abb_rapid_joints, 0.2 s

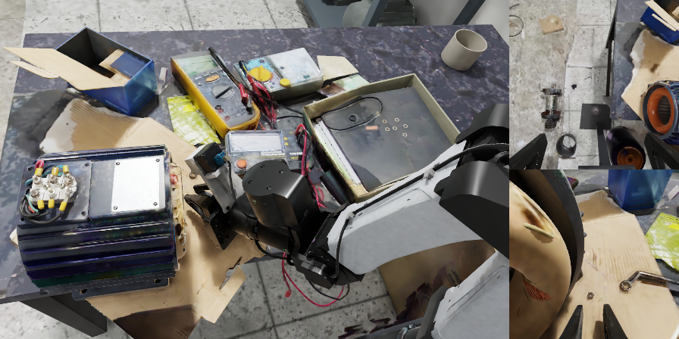R joints 41 102 24 49 0 4, 298 -36 35, 66 58 -48, 64 -77 -7, 20. L joints 12 77 97 -83 6 11, 278 342 303, 47 -1 -89, -1 -100 0, 95. Camera 37 7 555, 47 -24 -85, -26 -96 13
T_ROB_R: MoveAbsJ [41.2,101.8,24.0,49.1,-0.1,3.9], vmax, fine, tool0;
T_ROB_R: g_MoveTo 20.5;
T_ROB_L: MoveAbsJ [12.5,77.0,97.4,-83.3,6.3,11.3], vmax, fine, tool0;
T_ROB_L: g_MoveTo 94.6;

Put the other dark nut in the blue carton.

T_ROB_R: MoveAbsJ [41.5,104.0,26.0,49.8,-0.1,3.7], vmax, fine, tool0;
T_ROB_R: g_MoveTo 20.7;
